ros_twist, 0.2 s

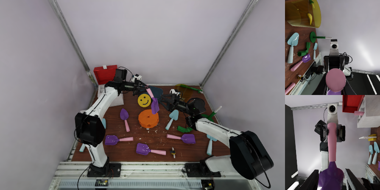R 327 -51 312, 33 93 16, -1 17 -98, 42. L 400 35 324, -1 -98 -18, 0 -18 98, 24. Camera -49 63 800, 64 1 -77, 0 -100 -1

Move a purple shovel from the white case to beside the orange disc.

right_twist: {linear: {x: -0.002, y: 0.001, z: 0.002}, angular: {x: -0.01, y: 0.01, z: -0.02}}
right_gripper: {position: 0.043}
left_twist: {linear: {x: 0.000, y: 0.000, z: 0.000}, angular: {x: 0.00, y: 0.00, z: 0.00}}
left_gripper: {position: 0.000}
